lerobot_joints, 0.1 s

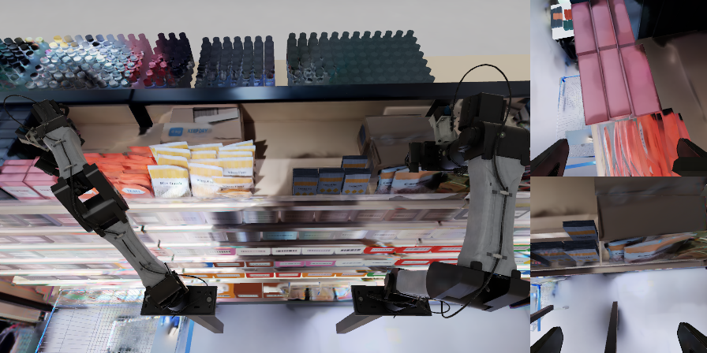R joints -14 76 97 -85 -6 -10, 267 -350 323, 46 -1 -89, -4 -100 -1, 92. L joints 38 122 115 -50 -26 -32, 375 690 196, 11 65 -76, 98 -20 -2, 92. Camera -163 34 941, 53 2 -84, 0 -100 -2
{"right_j1.pos": -13.6, "right_j2.pos": 75.9, "right_j3.pos": 97.5, "right_j4.pos": -84.8, "right_j5.pos": -5.9, "right_j6.pos": -10.2, "right_grip.pos": 100, "left_j1.pos": 38.5, "left_j2.pos": 122.5, "left_j3.pos": 114.9, "left_j4.pos": -49.6, "left_j5.pos": -26.1, "left_j6.pos": -32.3, "left_grip.pos": 100}

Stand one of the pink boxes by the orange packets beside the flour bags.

{"right_j1.pos": -13.6, "right_j2.pos": 75.9, "right_j3.pos": 97.5, "right_j4.pos": -84.8, "right_j5.pos": -5.9, "right_j6.pos": -10.2, "right_grip.pos": 100, "left_j1.pos": 39.5, "left_j2.pos": 127.2, "left_j3.pos": 122.2, "left_j4.pos": -51.2, "left_j5.pos": -29.8, "left_j6.pos": -35.8, "left_grip.pos": 100}
